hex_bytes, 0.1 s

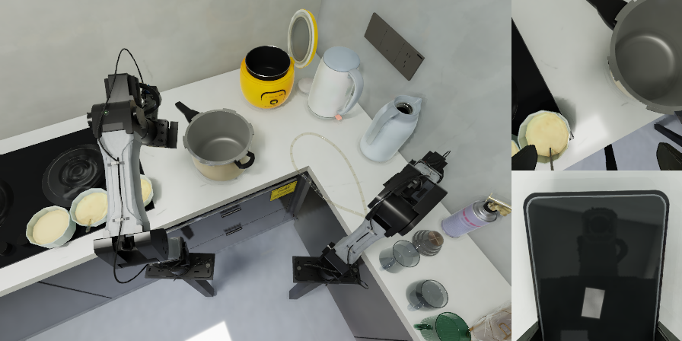R 530 903 408, 24 96 15, 57 -1 -82, 73. L -251 628 453, 1 88 47, 100 1 -5, 92. Camera 934, 2 87 49, 100 -2 0

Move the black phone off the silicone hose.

7EC80181D800800800452800800800800800800000
